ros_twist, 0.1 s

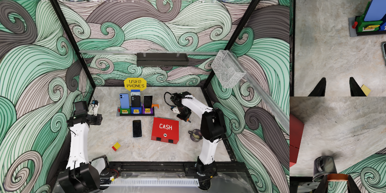R 313 -259 107, -8 -44 -89, 73 -63 25, 30. L 264 364 193, 53 -3 -85, -5 -100 0, 40. Camera -120 60 894, 64 0 -77, 0 -100 1

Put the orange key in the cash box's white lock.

right_twist: {linear: {x: -0.086, y: 0.148, z: 0.075}, angular: {x: -0.09, y: -1.17, z: -0.37}}
right_gripper: {position: 0.026}
left_twist: {linear: {x: 0.000, y: 0.000, z: 0.000}, angular: {x: 0.00, y: 0.00, z: 0.00}}
left_gripper: {position: 0.040}
